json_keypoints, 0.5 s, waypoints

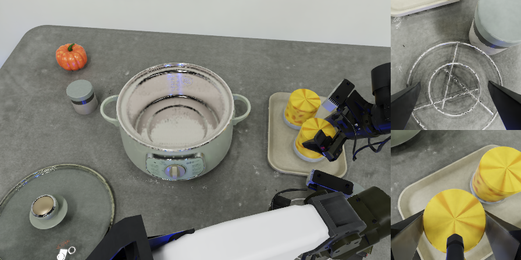R 489 -215 62, 33 47 -82, 82 -57 0, 70. L 296 -189 23, 40 -13 -91, -32 -95 0, 87. Camera 73 6 605, 60 6 -80, 9 -100 0
{"right": {"points": [449.8, -271.7, 160.1, 452.3, -188.9, 62.3, 526.1, -240.7, 61.9]}, "left": {"points": [248.0, -172.8, 132.1, 278.7, -239.5, 23.0, 313.1, -137.8, 23.3]}}

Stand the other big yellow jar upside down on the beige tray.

{"right": {"points": [450.1, -272.3, 155.9, 445.0, -184.1, 58.2, 533.9, -246.4, 57.6]}, "left": {"points": [249.9, -171.9, 128.9, 285.8, -220.8, 20.1, 307.7, -157.9, 19.5]}}
